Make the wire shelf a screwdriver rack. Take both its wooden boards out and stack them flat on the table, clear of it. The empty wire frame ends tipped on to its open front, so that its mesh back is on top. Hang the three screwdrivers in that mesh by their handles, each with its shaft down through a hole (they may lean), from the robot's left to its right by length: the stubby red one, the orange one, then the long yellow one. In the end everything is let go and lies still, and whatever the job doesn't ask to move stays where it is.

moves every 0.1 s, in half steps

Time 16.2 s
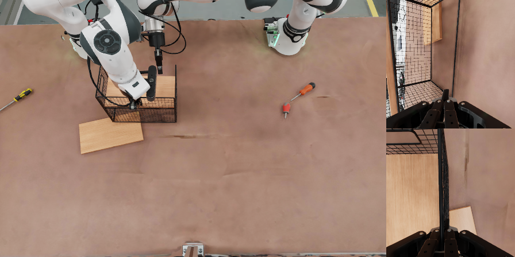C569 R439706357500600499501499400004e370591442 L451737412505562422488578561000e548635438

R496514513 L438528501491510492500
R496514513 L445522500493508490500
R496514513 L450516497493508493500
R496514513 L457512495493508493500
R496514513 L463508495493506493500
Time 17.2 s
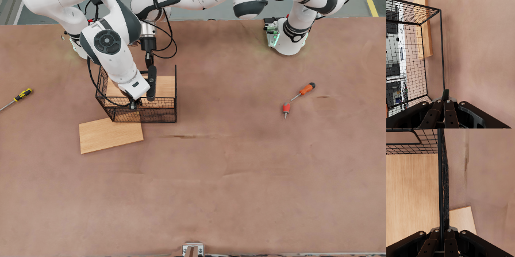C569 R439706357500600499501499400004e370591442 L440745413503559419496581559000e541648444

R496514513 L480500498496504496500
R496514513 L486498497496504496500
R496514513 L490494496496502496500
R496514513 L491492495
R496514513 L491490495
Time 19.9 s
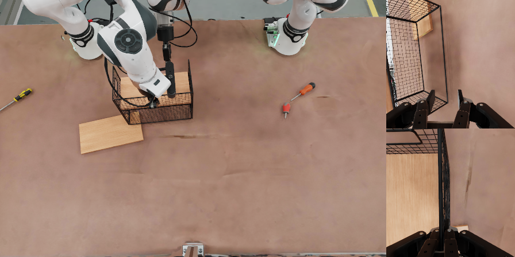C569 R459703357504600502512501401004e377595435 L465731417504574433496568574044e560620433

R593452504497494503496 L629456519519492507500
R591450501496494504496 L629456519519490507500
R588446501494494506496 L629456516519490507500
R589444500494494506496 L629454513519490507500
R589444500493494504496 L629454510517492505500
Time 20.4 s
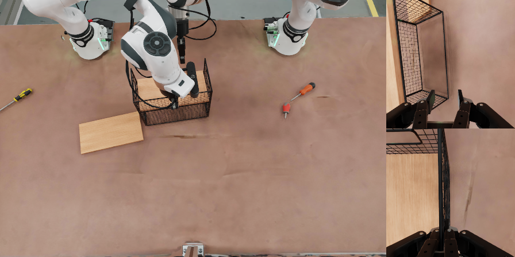C569 R477705358505600503517502401004e385602427 L481724420503582443492557582045e577605434

R592442500493494504496 L629454505516494504500
R592442500494494503496 L629454502514494503500
R592442500494494503496 L630454498511492503500
R593440498494494503496 L626456493508492500500
R564438497494498503496 L601466481497494500500
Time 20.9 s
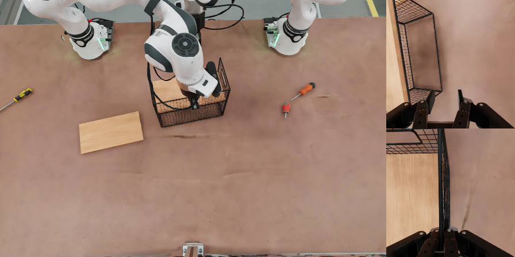C569 R493707358505600503521502402004e394610422 L497718425503592460490540591045e595591449

R555440498494498503496 L601462470490492502500
R547444498494500503496 L603458474493490504500
R545446499494498503496 L604452478499490507500
R538454501493500502496 L601444478503490511500
R528462502494500503496 L601444481504490513500
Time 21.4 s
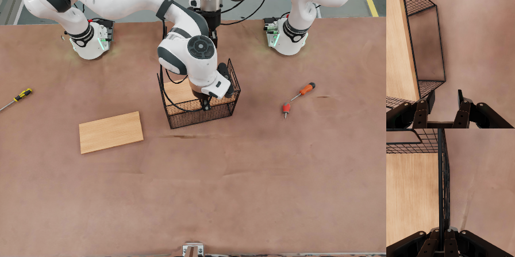C569 R503708357505600503523502403004e401618419 L515712423507593464489537592045e607589482

R518472504494500503496 L602446487507490513500
R511482505494500503496 L604450490510490513500
R510492507494502503496 L609452494513490510500
R510502507494502503496 L609452497513490510500
R510502507494502503496 L609452499513490510500
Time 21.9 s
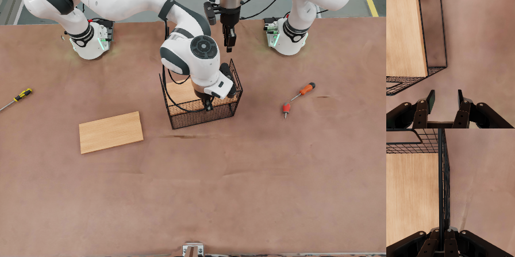C569 R505708357506600503523501403004e402620419 L532704421505596472486528595045e624592494

R510502507494502503496 L605454504513490510500
R510502507494502503496 L598458505513490510500
R507502507494500503496 L577468507512492511500
R507502507494500503496 L564474509512492511500
R507502507494500503496 L554480510510494510500
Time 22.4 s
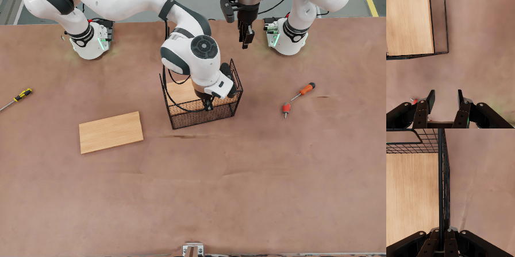C569 R505708357506600503523501403004e402620419 L546697420505598479484522596045e637597501

R507502507494500503496 L548484510510494510500
R507502507494500503496 L541486512509494511500
R507502507494500503496 L534490514507494510500
R507502507494500503496 L531490514507494510500
R507502507494500503496 L529492514507494510500
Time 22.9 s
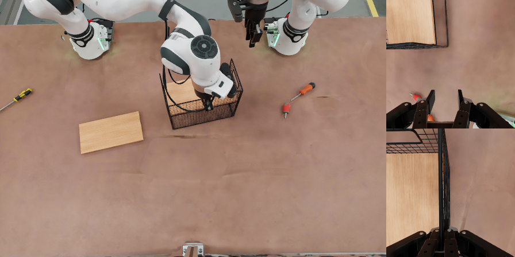C569 R505708357506600503523501403004e402620419 L552694420506598482483518597045e642600503

R507502507494500503496 L526492514507494510500
R507502507494500503496 L524492512507494510500
R507502507494500503496 L520494514506494511500
R507502507494500503496 L514496514504494510500
R507502507494500503496 L512500514504494510500
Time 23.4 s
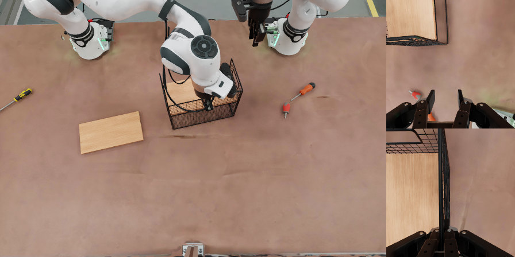C569 R505708357506600503523501403004e402620419 L555693420505599484482517597045e644601504

R507502507494500503496 L509500514504494510500
R507502507494500503496 L507502513504494510500
R507502507494500503496 L507502513504496510500
R507502507494500503496 L507500510502496507500
R507502507494500503496 L506498506500498506500
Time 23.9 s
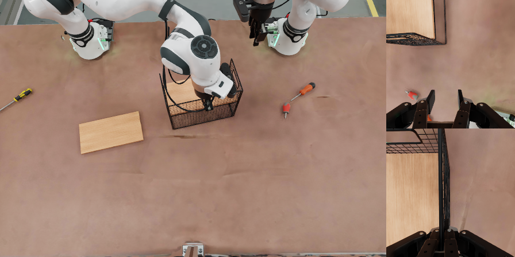C569 R505708357506600503523501403004e402620419 L556693421503599486480514597045e645602506

R507502507494500503496 L501498504
R507502507494500503496
R507502507494500503496
R507502507494500503496
R507502507494500503496
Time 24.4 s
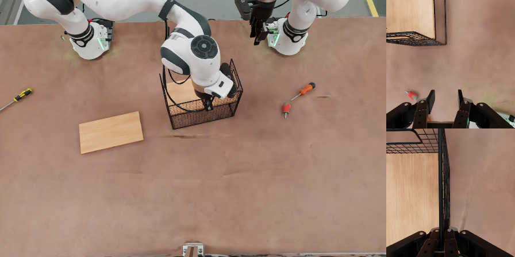C569 R505708357506600503523501403004e402620419 L556693422501599485480514597045e647604507

R507502507494500503496
R507502507494500503540
R507502507494500503540
R507502507494500503540
R506500506494502503529
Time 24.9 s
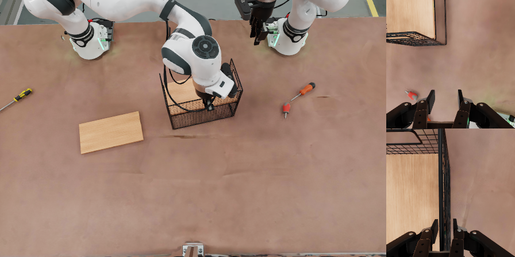C569 R506709358505600502523501403036e403620419 L556693422501599485480514597045e647604507

R503496503494502503515
R500492500
R496492499
R494494497
R493498499 L497498497
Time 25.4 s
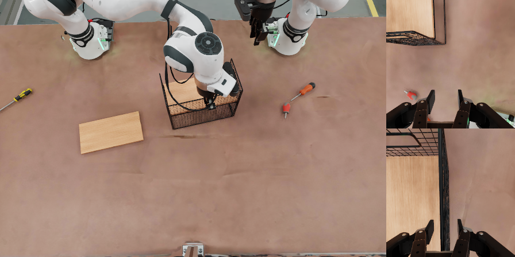C569 R507709358505600500523499403045e403620419 L556694422502599486480514597045e647604507

R493498502 L497496497
R493498502 L499496499
R493498502
R493498502
R493498502
R493498502
R493498502
R494498503
R494468503
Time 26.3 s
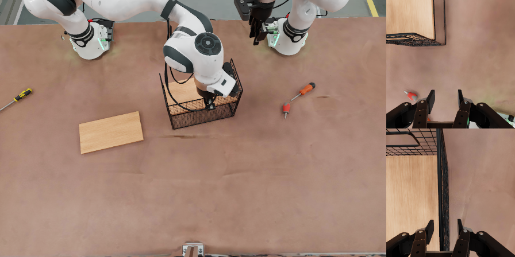C569 R507708357504600500522499403045e403620419 L555693422501599486480514597045e646603507

R493438504
R494436503
R496420504500500500540
R497416506499500499540
R500424506499500499540
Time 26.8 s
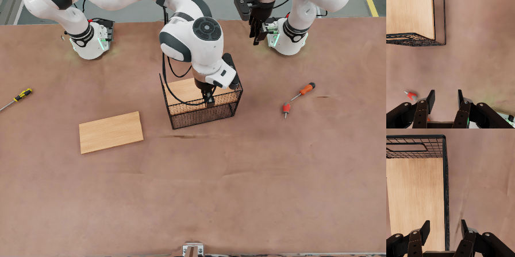C569 R505696358504600498522497403064e401616422 L555693422501599486480514597045e646603507

R498448520484504499531
R495472531472506501518
R490494545460510501505
R484506557452510501500
R476508560449510501500
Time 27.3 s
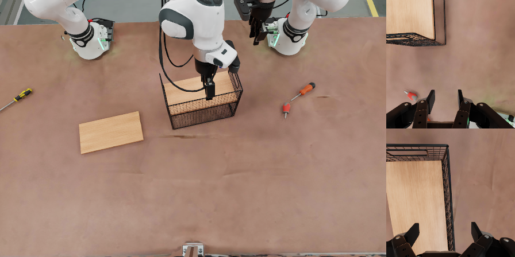C569 R505691362502597478517478404089e397608430 L555693422501599486480514597045e646603507

R467508554449510501500
R467506549453510499500 L502482474503498500500
R470504543455510498500 L503462453504498501500
R477502530465506496500 L503458445
R481504529470504496500 L502450432507500498500
